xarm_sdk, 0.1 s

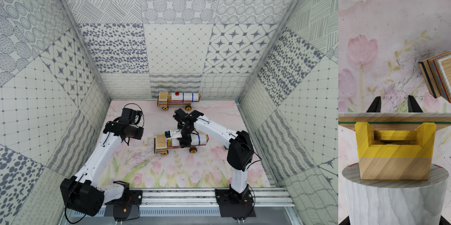R 286 -23 121, -1 18 -98, 100 7 0, 76. L 297 230 204, 45 -14 -88, -28 -96 1, 33. Camera -112 59 894, 63 -1 -78, -1 -100 0
right.set_servo_cartesian([285.8, -23.1, 121.1, 179.8, -10.2, 93.9])
right.set_gripper_position(738)
left.set_servo_cartesian([296.8, 230.2, 203.8, 179.3, -28.4, -16.0])
left.set_gripper_position(323)

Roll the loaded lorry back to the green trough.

right.set_servo_cartesian([287.9, -58.1, 119.1, 179.9, -10.1, 94.6])
right.set_gripper_position(339)
left.set_servo_cartesian([296.8, 230.2, 203.9, 179.4, -28.4, -16.0])
left.set_gripper_position(329)
